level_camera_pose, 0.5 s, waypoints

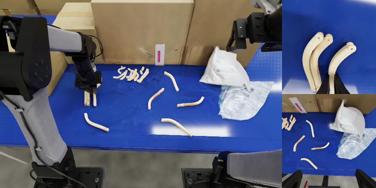R 279 252 344, -2 89 46, 100 3 -1, 92. L -211 542 423, 0 100 -2, 99 0 15, 9. Camera 562, 0 80 60, 100 1 0
R570563336498589546600503499092 L447635356500600498599500515009

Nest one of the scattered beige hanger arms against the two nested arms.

L445636356500600498599500514000
